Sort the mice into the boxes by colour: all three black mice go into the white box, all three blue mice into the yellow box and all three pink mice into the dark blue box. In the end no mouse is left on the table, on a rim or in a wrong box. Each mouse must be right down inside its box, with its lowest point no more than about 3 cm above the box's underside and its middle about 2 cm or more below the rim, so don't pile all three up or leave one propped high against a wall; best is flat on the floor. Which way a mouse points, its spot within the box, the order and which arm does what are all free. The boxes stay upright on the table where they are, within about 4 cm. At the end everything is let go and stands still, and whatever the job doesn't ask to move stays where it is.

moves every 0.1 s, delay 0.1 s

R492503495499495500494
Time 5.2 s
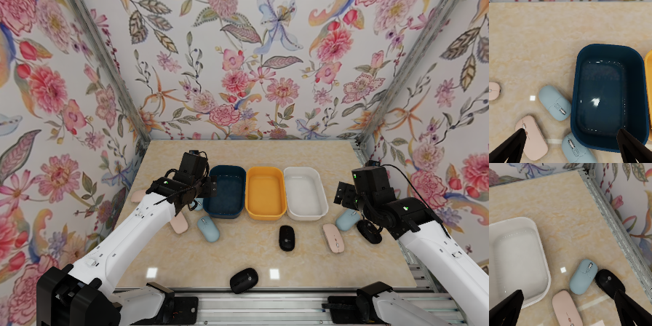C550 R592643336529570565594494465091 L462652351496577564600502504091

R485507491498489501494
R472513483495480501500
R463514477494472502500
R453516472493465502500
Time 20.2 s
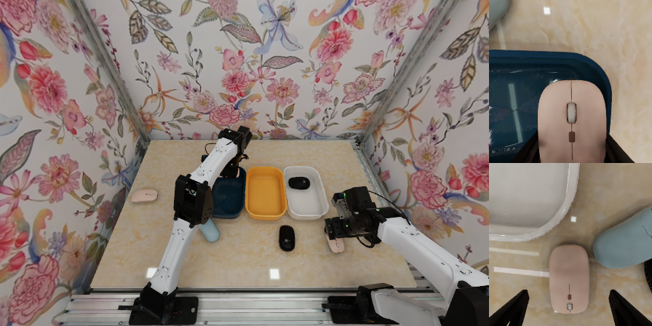C550 R586686324498596529599499511080 L482682386476595522506479597055

R500533494496498499500 L504547497495501500490
R499528493496498499500 L503543495494501500490
R500521492497498499500 L502538494494500500490
R500519491496498499500 L502534493494500501490
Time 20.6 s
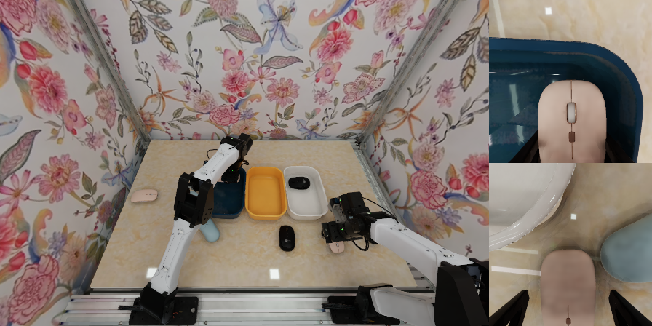C550 R586693322498597526599499511080 L482690385475595520507481598055

R500514491496498500460 L502532493494500501514
R499511493497498500460 L502529493494500501508
R499508494497498500460 L501528494494500501507
R499507494498498500460 L500528493494500501500
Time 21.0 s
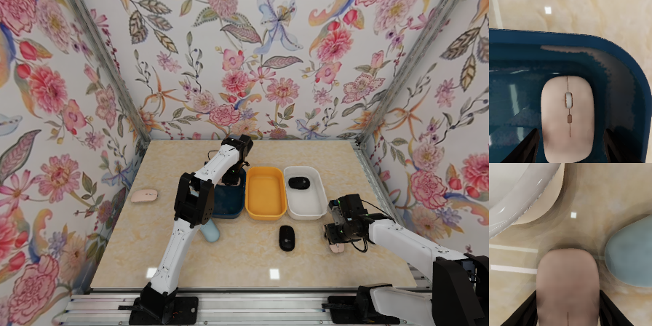C550 R586696322498597524599499511055 L483691385476595520507481598063

R499508494498498500460 L499528493494500501500
R499508494498498500460 L499528493494500501500
R499507494498498500490 L500525494494500501500
R499493496 L500503497497500499500
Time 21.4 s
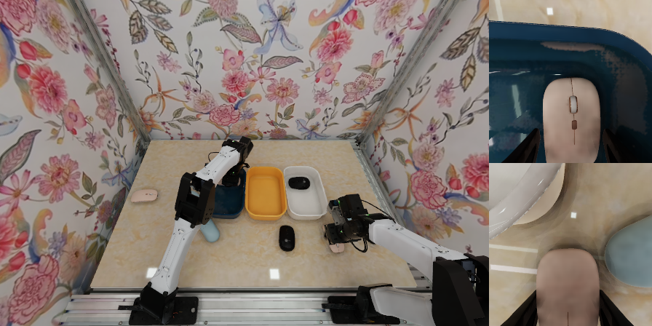C550 R586696322498597524599499512055 L483695384474595518507483598063

R499478499500498500490 L501478500500500498500
R499454498 L494454502503500497500
R498432500 L486433504505499497500
R486430503500495499490 L472427497503499498500
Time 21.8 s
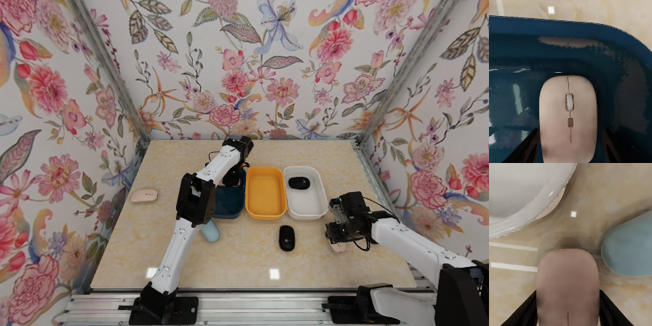C550 R586689322498597525599499513055 L483692384475595518507484598062

R475443498496491498490 L461418493503499497500
R455467502494484496490 L443429486499497498500
R443483511496480494490 L432443481497497499500
R435494521500477493490 L427465479496497500519
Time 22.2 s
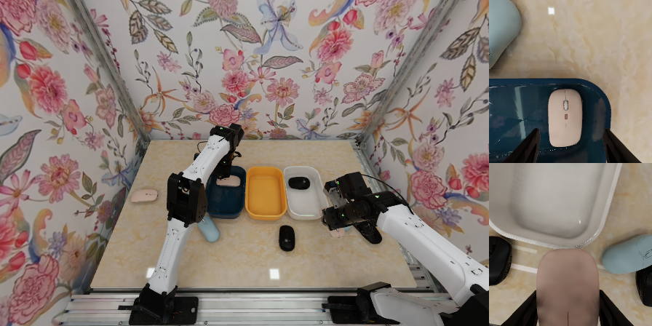C550 R575671327495596528596497528055 L473676384477596517504483598062

R433496527503475493490 L427480479495498500519
R432495533507475495490 L430489485498499499511
R429493537509474496490 L432491491502499499500
R428494538510473497490 L432491492504500499500
